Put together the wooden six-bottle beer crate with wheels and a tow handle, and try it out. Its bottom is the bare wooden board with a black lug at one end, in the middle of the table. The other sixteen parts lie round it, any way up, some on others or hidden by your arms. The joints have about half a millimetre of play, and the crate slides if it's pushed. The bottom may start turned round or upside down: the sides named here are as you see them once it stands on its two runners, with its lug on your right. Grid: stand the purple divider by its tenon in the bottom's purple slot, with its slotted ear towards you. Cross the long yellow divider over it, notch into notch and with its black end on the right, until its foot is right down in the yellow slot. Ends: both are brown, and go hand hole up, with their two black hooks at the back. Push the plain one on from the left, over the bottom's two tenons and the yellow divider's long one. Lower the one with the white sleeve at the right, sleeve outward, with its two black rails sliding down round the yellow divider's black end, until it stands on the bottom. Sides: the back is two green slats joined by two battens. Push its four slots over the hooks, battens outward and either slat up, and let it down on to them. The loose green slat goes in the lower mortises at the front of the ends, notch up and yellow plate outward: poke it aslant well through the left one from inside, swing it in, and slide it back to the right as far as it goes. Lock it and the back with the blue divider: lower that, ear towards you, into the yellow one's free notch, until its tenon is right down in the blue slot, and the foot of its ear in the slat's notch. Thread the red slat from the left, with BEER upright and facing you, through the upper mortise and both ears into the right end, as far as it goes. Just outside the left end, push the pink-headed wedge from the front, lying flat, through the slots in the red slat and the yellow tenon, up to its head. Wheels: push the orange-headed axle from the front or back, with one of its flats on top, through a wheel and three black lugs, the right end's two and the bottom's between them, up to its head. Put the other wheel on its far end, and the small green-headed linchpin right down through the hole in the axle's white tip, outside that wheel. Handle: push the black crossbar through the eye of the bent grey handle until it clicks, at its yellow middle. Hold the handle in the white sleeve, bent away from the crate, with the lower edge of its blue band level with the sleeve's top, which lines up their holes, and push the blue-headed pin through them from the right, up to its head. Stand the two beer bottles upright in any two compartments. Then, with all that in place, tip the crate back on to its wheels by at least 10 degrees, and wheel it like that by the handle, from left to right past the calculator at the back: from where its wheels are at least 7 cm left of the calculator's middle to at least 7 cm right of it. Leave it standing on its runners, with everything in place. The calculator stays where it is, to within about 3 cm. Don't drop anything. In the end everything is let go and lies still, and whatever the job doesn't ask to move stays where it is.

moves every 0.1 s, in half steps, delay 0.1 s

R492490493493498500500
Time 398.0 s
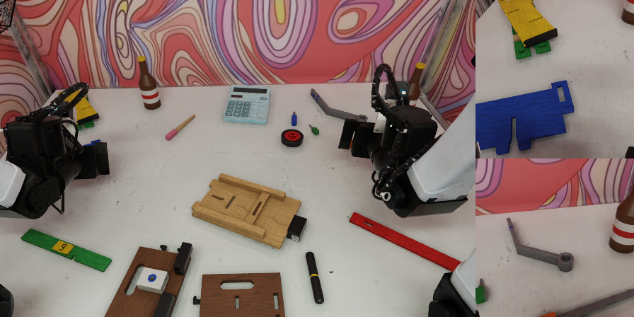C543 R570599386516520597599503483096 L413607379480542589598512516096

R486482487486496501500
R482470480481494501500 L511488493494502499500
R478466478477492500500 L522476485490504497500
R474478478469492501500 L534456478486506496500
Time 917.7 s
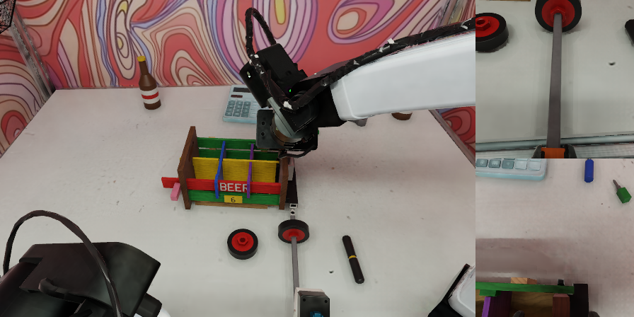C543 R520596372502573568600503494039 L519615292507549587600499492014

R507500508505502496500
R508496507505502496500
R507496504
R503498502
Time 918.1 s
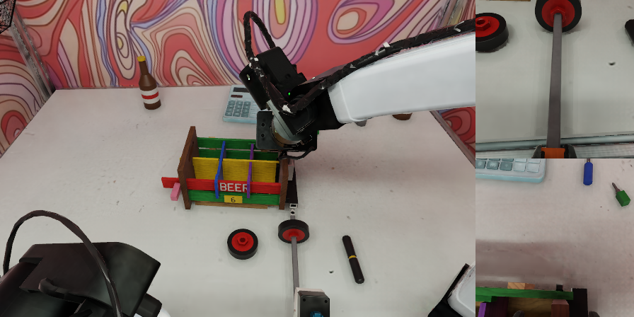C543 R520597373503572570600502494039 L519615292507549587600499492014

hold
hold
hold
hold
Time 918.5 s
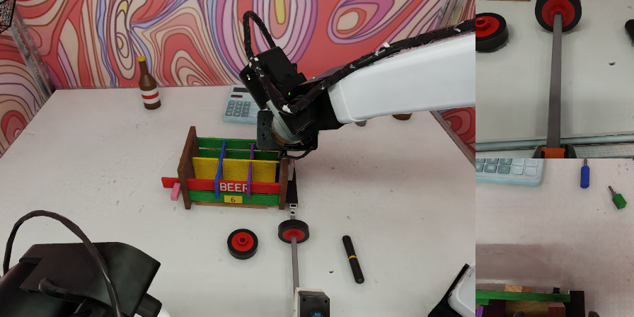C543 R521597373504571570600501493039 L519615292507549587600499492014

R499502497499500502461
R501502498499500502461
R501502498499500502484
R499502497499500502491
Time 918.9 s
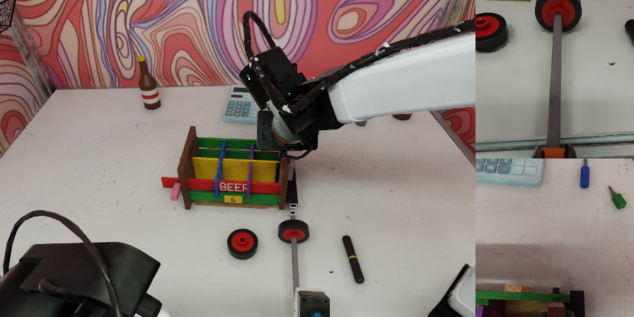C543 R521597373504571570600501493010 L519615292507549587600499492014

R499502497499500502491
R499502497499500502491
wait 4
L500502507
L501504514503502499490
L499504513
L496502519
L498500520
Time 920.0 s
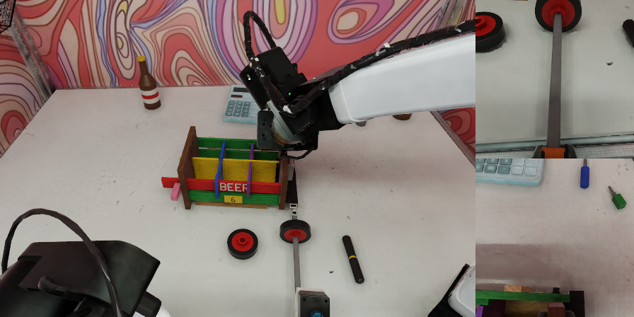C543 R521597373504571570600501493010 L520616292509549587600498491014

L497500521
L497500521
L494502522
L497502521
